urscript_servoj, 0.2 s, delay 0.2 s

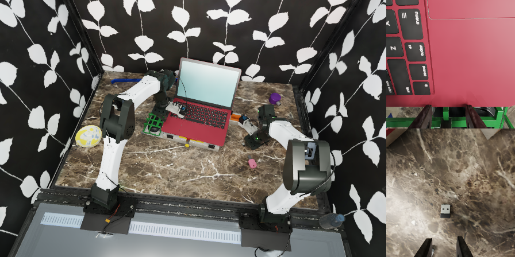R joints 4 93 55 -38 -9 -34, 319 -252 52, 21 18 -96, 63 -77 0, 26. L joints -19 132 114 -72 3 82, 422 148 62, -1 -6 -100, -98 19 0, 35. Camera -175 -28 909, 54 4 -84, 9 -100 2
servoj([0.0761, 1.6292, 0.9644, -0.6693, -0.1629, -0.6008]) # right
rq_move(185) # right
servoj([-0.3314, 2.3040, 1.9948, -1.2487, 0.0521, 1.4328]) # left
rq_move(162) # left

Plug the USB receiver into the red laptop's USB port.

rq_move(183) # right
servoj([-0.3021, 2.3051, 2.0142, -1.2682, -0.0188, 1.4350]) # left
rq_move(158) # left
